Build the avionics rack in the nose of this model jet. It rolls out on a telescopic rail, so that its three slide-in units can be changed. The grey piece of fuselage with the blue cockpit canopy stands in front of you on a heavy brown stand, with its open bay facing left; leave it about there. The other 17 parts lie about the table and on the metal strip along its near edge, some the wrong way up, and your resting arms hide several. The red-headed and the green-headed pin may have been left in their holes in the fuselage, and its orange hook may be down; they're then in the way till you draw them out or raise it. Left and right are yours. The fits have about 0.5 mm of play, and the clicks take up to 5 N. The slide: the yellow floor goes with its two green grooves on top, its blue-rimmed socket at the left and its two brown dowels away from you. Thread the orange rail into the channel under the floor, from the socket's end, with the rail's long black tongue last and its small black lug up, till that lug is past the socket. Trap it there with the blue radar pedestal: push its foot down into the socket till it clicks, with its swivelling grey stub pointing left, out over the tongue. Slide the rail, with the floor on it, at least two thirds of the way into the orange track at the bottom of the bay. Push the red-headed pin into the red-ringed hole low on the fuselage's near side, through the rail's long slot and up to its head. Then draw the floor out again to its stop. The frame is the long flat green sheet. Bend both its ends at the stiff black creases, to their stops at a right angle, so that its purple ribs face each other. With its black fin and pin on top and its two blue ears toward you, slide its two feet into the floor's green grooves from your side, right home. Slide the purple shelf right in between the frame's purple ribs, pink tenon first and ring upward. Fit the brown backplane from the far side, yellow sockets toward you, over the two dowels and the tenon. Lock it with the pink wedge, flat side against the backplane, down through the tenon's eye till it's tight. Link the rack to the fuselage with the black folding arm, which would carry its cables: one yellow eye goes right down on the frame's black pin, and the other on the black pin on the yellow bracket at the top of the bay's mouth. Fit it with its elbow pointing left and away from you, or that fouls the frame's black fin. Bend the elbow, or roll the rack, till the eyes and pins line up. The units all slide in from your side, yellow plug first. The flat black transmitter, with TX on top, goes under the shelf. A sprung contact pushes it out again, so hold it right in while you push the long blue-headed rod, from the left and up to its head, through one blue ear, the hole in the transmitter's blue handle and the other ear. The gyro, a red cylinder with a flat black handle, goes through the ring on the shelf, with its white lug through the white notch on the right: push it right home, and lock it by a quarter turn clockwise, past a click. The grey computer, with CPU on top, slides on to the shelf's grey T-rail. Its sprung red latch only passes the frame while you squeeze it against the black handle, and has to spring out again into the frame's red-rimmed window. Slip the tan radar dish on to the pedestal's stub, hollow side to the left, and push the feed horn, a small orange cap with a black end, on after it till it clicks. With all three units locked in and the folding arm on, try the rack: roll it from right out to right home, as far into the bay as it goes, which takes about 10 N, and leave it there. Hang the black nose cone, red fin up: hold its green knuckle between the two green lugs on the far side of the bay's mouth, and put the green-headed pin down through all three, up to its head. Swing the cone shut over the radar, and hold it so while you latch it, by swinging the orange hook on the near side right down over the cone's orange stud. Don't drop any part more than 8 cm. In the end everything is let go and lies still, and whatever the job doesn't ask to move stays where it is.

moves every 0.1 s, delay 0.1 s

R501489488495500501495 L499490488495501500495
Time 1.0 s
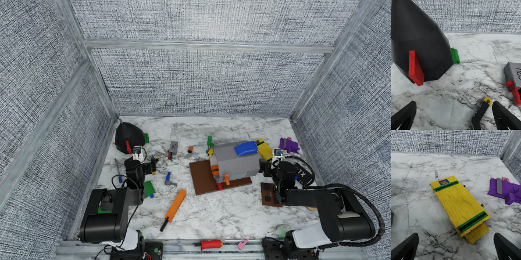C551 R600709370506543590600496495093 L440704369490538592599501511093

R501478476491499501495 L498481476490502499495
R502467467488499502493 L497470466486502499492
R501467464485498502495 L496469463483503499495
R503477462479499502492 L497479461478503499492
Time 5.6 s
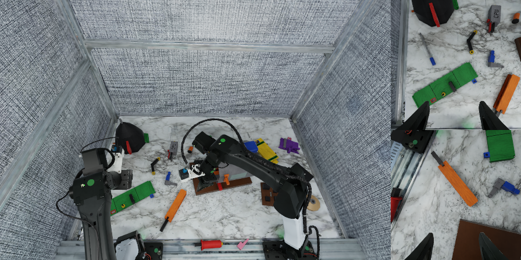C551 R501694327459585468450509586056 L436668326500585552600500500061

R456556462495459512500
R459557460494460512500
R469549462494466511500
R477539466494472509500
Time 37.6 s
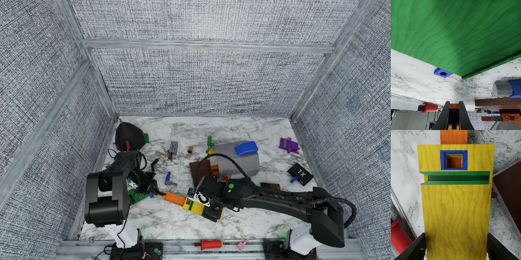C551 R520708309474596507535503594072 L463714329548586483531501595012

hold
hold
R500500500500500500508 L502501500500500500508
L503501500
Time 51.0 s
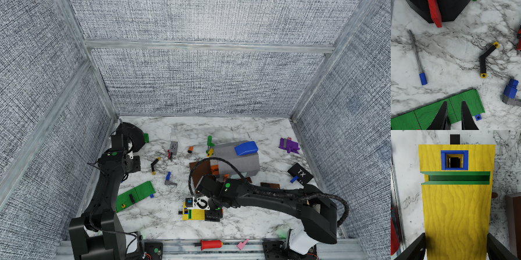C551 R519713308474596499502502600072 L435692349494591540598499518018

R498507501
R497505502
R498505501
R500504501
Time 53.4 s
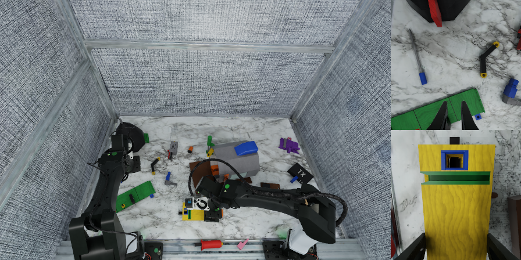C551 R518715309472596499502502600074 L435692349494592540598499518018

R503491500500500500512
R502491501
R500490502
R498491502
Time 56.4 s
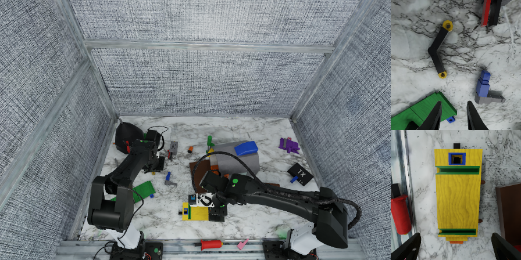C551 R522703308473596498501502600087 L461707354501599515600500494033

L538521500485508501500
L520510497490503501500
L508502495494501500500
L501499493496499500500
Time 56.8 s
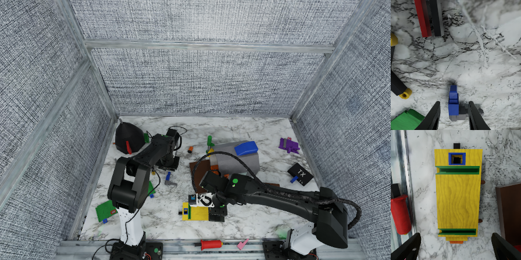C551 R522703308473596498501502600087 L474714357500600503599500484035

L500498494497499500500
L501498496
L500498496
L500498497
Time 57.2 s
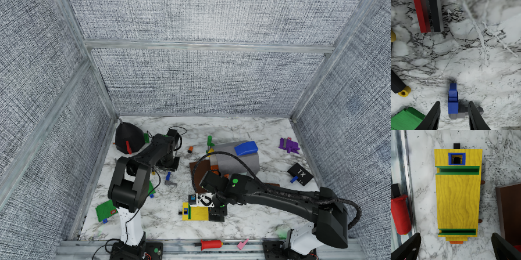C551 R522703308473596498501502600087 L473714356500600502599500485035

L500499498
hold
hold
hold
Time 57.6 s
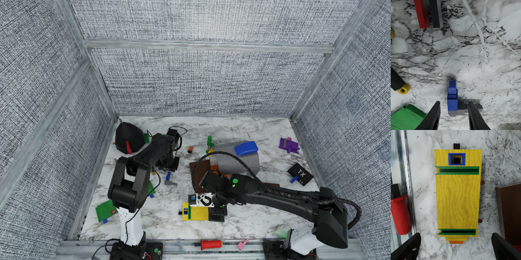C551 R522703308473596498501502600087 L473713356500600500599500485035

hold
L500504501
L500507501
L499511501
L499514500
L498517499
L498519497
L498516497
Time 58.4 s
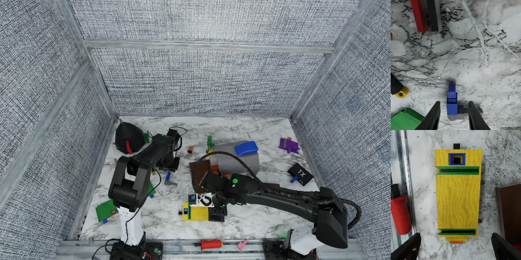C551 R522703308473596498501502600087 L474715356500600501599500485035

L498515497
L497515497
L497514497
L497516496
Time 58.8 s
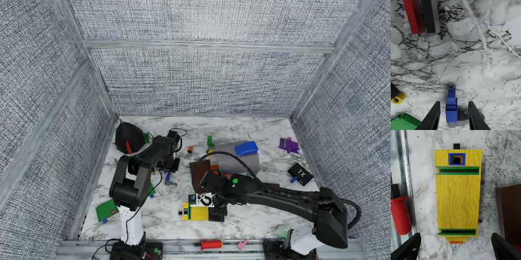C551 R522703308473596498501502600087 L474717357500600501599500485035

L497516497
L497515496
L497512496
L497510496
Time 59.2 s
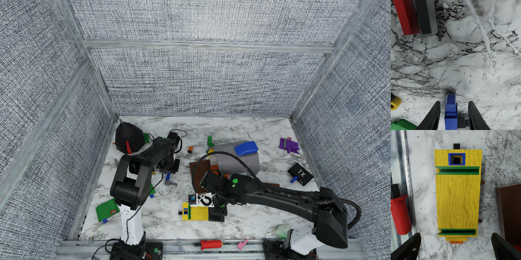C551 R522703308473596498501502600087 L474720357500600501599500485035

L497509496498500501465
L497509496498500501465
L497508495498500501486
L497508495498500501489
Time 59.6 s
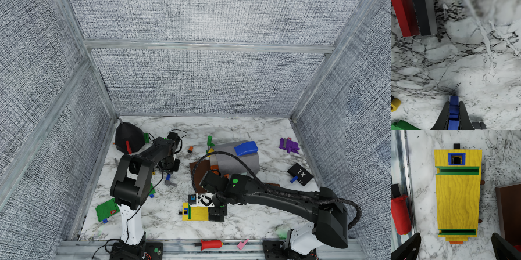C551 R522703308473596498501502600087 L474720357501600501599500485012

L497508495498500501489
L497508496498500501489
L497508495
L497508495
L497508496
L497508496
L497508495
L497508495
L497508495
L497508495
R486482508499509509492 L497493495497499500490
R471463515498519517492 L497478495497497498490
R458445523497527525486 L497462494496487490490
R449431527497532531490 L497446495496477482490
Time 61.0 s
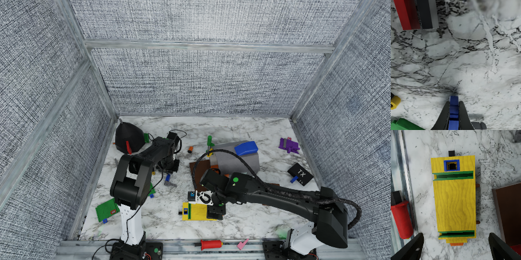C551 R518700310467594500510504599078 L473719356501600498599499487012

R449427528497534533486 L499434496498469476490
R450428527496535533491 L501427493498465472490
R450428528495535533487 L506427491497464471490
R449426530496536533491 L508429490496464469490
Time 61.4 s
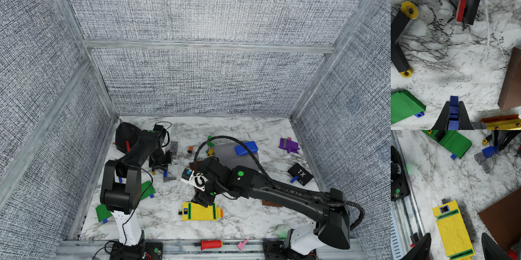C551 R504682317444582511538514591060 L469705355521598499596479518012

R453430534497537533491 L509431490495465469490
R455437535496537533495 L508430490496464468490
R463448540495537532494 L508428492497464468490
R469451545496538532500 L508427492497464468490
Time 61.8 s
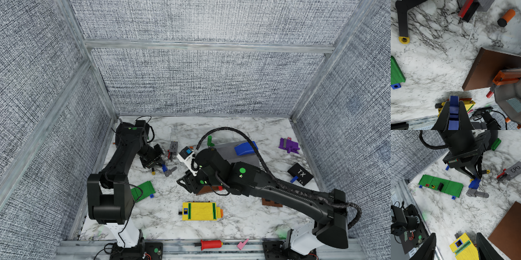C551 R492664325429564529560532574049 L468689353546589507574458553012

R474450548497538534500 L509428492497465467490
R476447549498538535500 L508431491496465467490
R482455536500528528500 L508432490495465466490
R487465523501519520500 L507433492496465466490
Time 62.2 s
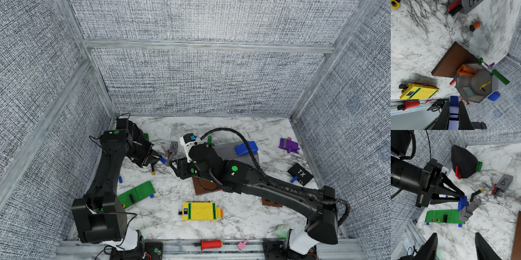C551 R484655339430548553571553546046 L467670350563573528529444578012

R492474511502511513500 L507448495498475474490
R493478506503507510500 L507464498500486483490
R492480505504505508500 L507478502501495489490
R492482504504504507500 L506485502502498493490
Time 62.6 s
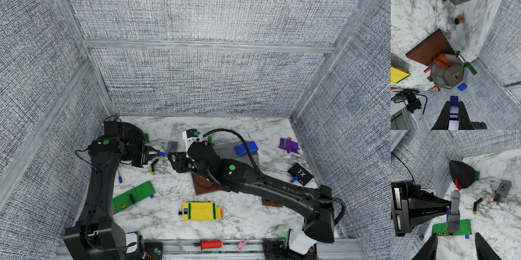C551 R484652341431544557571558541046 L468661349567563540503445583012

R493485503503502506500 L505486501504500495490
R496489503502501504500 L505487501504501496490
R498494502 L504488500504501497490
R499498501 L503490499504501498490
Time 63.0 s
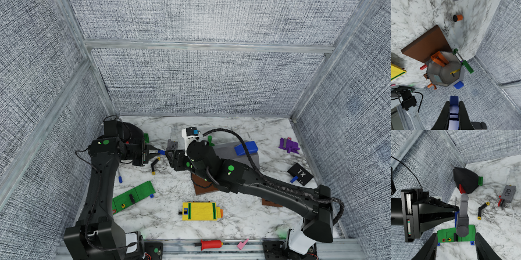C551 R482648342430539560568561540046 L469659349569560541499445584012

L502492499504501499490
R501503500 L501494499503501500490
R501502500 L500497499
R500502500
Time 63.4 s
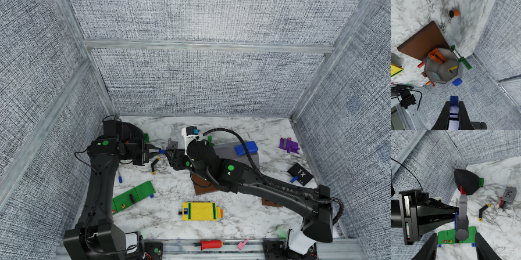C551 R481648342430538561568561540046 L469657349570558542498443582012

R501503500
R501502500
R501502500
R500502499
R500502499
R500502499
R501502499
R500502499
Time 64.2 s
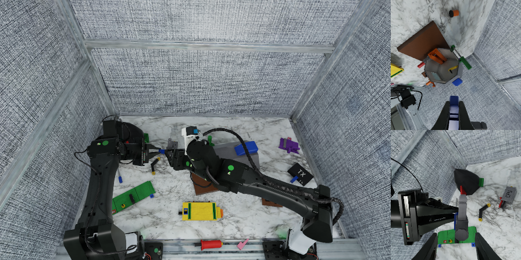C551 R481648342430538561568561540046 L469657349570558542499442582012

R500502499
hold
R501502499
R501502500
R501502500
R500505499500502499500
R499508498501503499500
R500511499501505499500
R499514498502506499500
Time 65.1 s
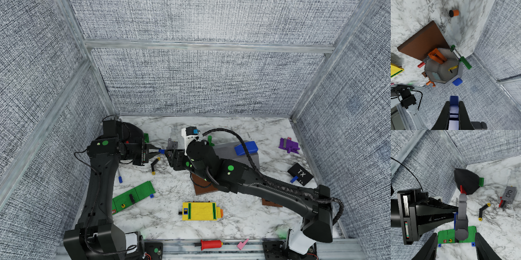C551 R481648342430539561569560540046 L469657349570558542499442582012

R497512501502506501500
R496509505502506502500
R494506509502505502500
R493505510502505502500
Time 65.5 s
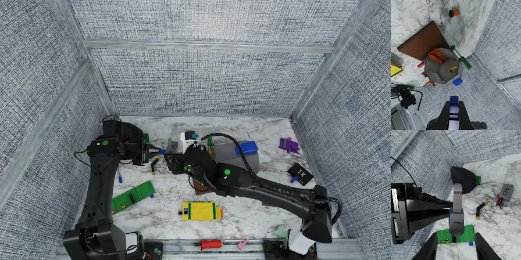C551 R480653341433539563571559539046 L469657349570558542499442582012

R493503510502504502500
R493499511502503503500
R493495511502503504500
R492491511502503504500
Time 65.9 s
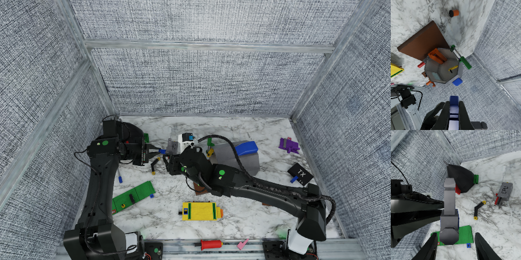C551 R479657342434541563573557538046 L469657349570558542499442582012

R492489509502502505500
R493489509502502505500
R494491510502502504500
R494491510502502504500
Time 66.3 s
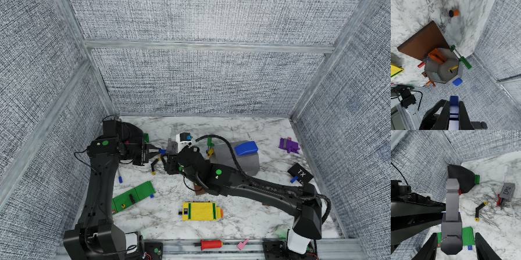C551 R477658343434541563572558538046 L469657349570558542499442582012

R496490509502502504500
R498489508502502504500
R499488507502502504460
R499488507502502504460
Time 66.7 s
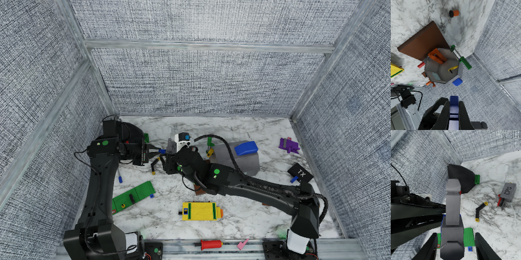C551 R476658344434541563572558538036 L469657349570558542499442582012

R499489507502502504475
R501491508502503503479
R501491508502503503479
R502492507502503503479
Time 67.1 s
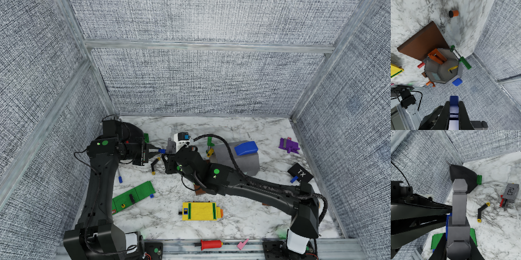C551 R475657344433540563572558539022 L469657349570558542499442582012

R502492507502503503490
R502492506501503503490
R502492506501503503490
R502492506501503503490
R502493505501503503490
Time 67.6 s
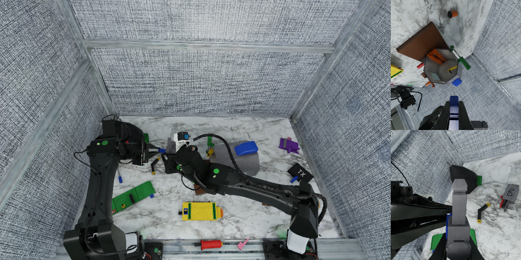C551 R475657344433540563571558539022 L469657350570558543499441581011

R502493505501503503490 L501501499
R502493505501502502490 L501501499
R502493505501502502490 L500501499
R502494504501502502490 L500502499
R502495504501502502490 L500503498
R502495504501502502490 L501503498
R502495503501502502490 L500502499
R502496503 L500500500500500500490
R502496503
R502496503
R502496503 L500501500500500500518
R502496503 L500501500499500500518
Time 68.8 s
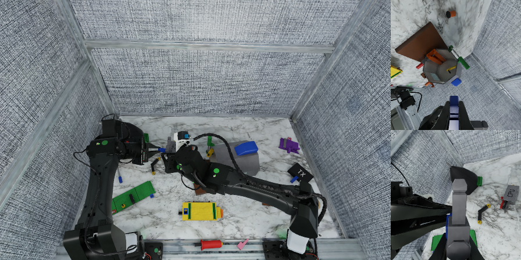C551 R475657344433539563571559539022 L469656350570557543499440580012

R501497502 L500502500499500500514
R500503496501498497490 L499503499
R500504495501498496490 L499505498
R500505496501498496490 L499505498
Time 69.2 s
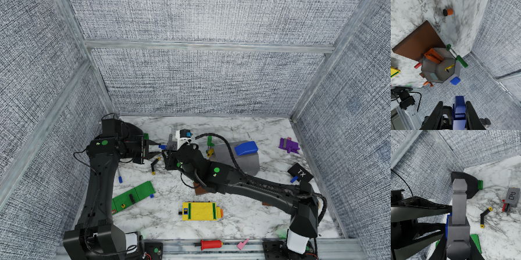C551 R475655346434536566570562536022 L469655350570556544499439579028

R500505496500498496490 L491499494
R500505496500498496490 L484493490
R500504496500498496490 L479487486
R501505498500499497490 L477483484
R497507492498496497490 L487485489502502501500
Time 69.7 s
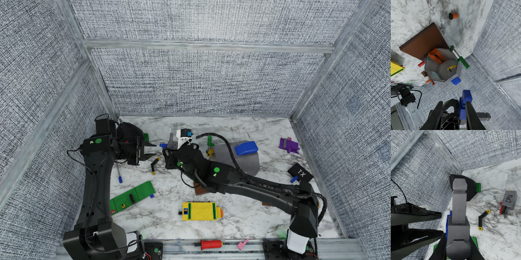C551 R477654349437535569572560535022 L464654347569559542497444583028

R490509482497492497490 L496488496505503500500
R490509482496491497490 L501491501506504500500
R490509483496492497490 L501491505508503499500
R492508485496493498490 L501490507508502499500
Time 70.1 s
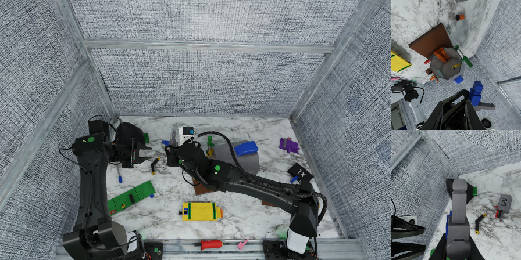C551 R477654349437535569572559535022 L462653343569561539498447585028

R494506489497495499490 L500490509509502499500
R497503495498497500490 L500490509508502499500
L500491507507501499500
L500493505505501499500
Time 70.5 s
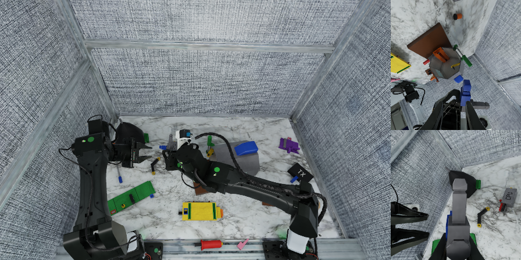C551 R476655346434538565571559537022 L462652344569560541499444583028

R501500502 L500496503
R502500502 L500498501
R502500502
R502500502
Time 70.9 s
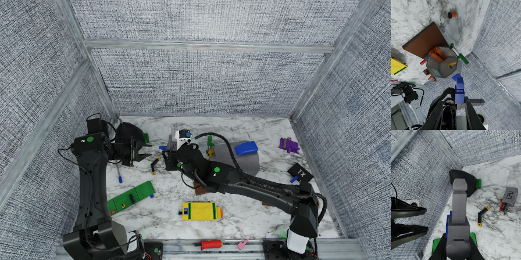C551 R475656346434538565571560537022 L462651345570557543499441581028

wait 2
R507514489501490491490
R512528477502479482490
R517541466502470473490
R519546463503465469490
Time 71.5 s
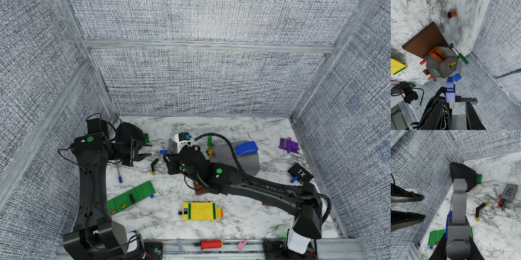C551 R478661341430545556571551548022 L462651345570557543499441581028

R520550462503463467490
R522556459502461465490
R524559457502460464490
R526560456501460464490
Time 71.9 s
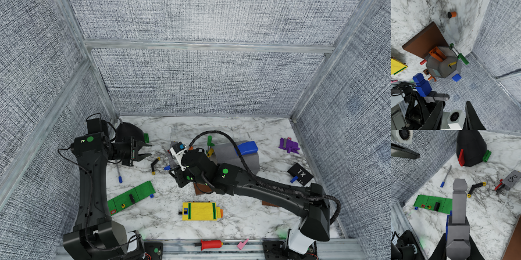C551 R483672330431564533562529573022 L462651345570557543499441581028

R528561456501460464490
R529562456500460463490
R528564456500460462490
R527565455499459462490
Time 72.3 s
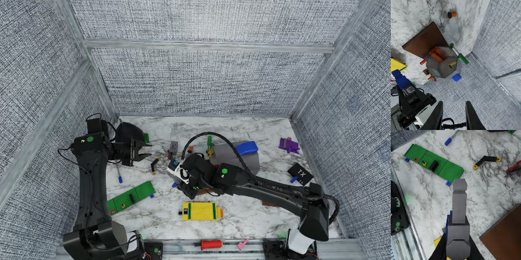C551 R492685321446583515540509591022 L462651345570557543499441581028

R526560456499462464490
R527553460498465467490
R523538473498476476490
R519526484498485483490
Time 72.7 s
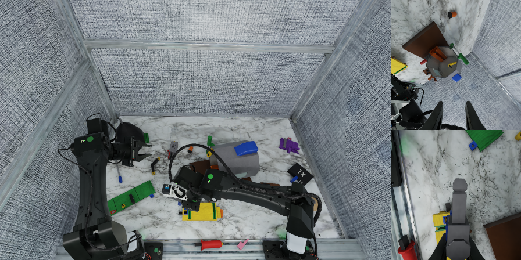C551 R496697311465594503512501599022 L462651345570557543499441581028

R515517491498492488490
R511514494498496491490
R510514494498497492490
R510515494497498492490
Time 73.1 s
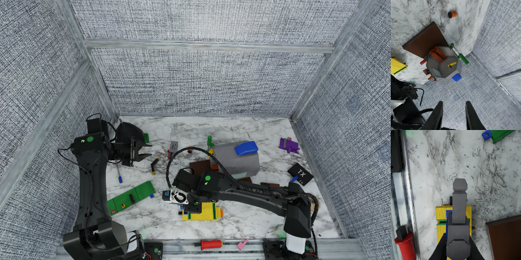C551 R498698309471596501504500600022 L462651345570557543499441581028

R508514494497498493490
R506511496498499494490
R503505497499499497490
hold
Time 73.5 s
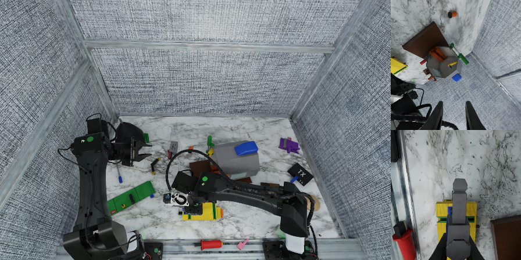C551 R500702308477597498502502600022 L462651345570557543499441581028

R499498500
R499498500
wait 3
R501502500501500500490
R502505500503500500490
R502508500504499500490
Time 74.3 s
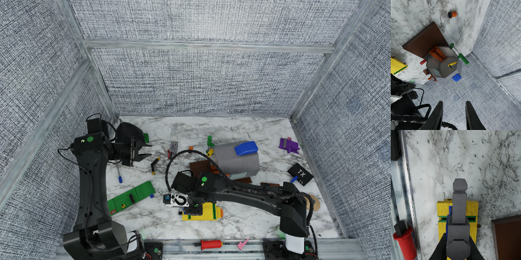C551 R500702308477597499502501600022 L462651345570557543499441581028

R504510500505499500490
R504507500504500500490
R502502501503500501490
R501497502502500502490
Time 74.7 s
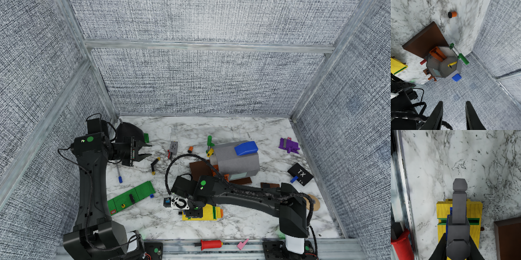C551 R501705307479598501501499600022 L462651345570557543499441581028

R501498502
R502498501
R502498501
R503497501
